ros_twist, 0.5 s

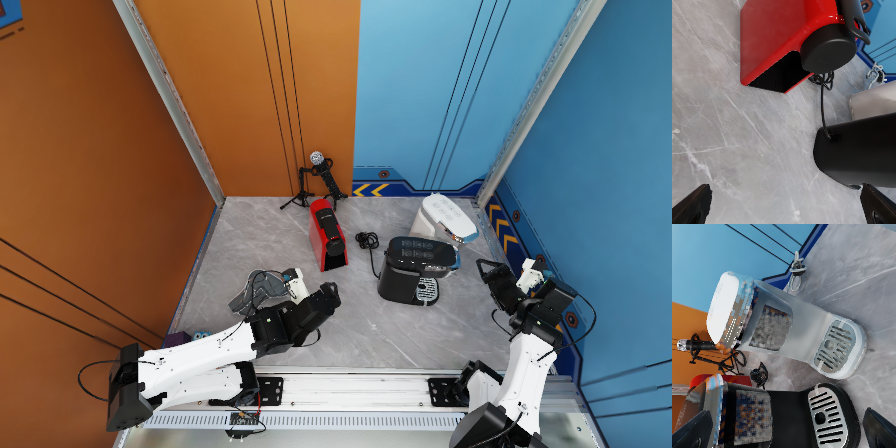R 262 -366 206, 90 19 -38, -22 -57 -80, 95. L 211 98 176, 77 -25 -59, 18 -80 57, 95. Camera -123 45 896, 63 1 -78, 1 -100 -1

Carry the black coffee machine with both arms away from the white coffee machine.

right_twist: {linear: {x: 0.000, y: 0.004, z: -0.001}, angular: {x: 0.24, y: -0.06, z: 0.06}}
right_gripper: {position: 0.095}
left_twist: {linear: {x: -0.016, y: -0.125, z: 0.011}, angular: {x: -0.34, y: -0.15, z: 0.08}}
left_gripper: {position: 0.095}
